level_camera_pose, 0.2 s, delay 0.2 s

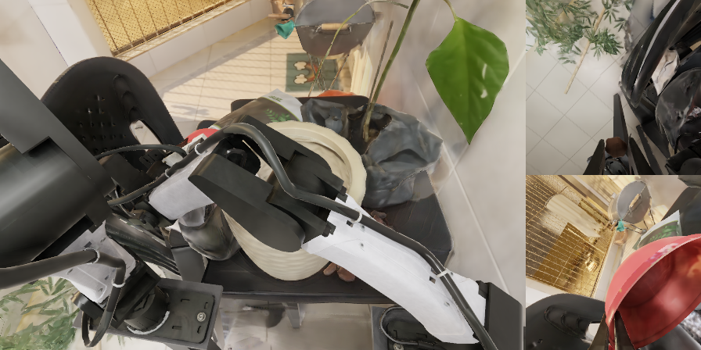R -201 460 473, 27 13 95, 55 79 -26, 4. L -417 351 294, -19 96 19, 68 0 73, 19. Camera 707, -6 77 63, 100 8 0
R450615368527513595555579474004 L396588323481596519568500573019

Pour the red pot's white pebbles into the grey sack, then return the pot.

R449611366529510595553581476000 L396588323480596518568500573000
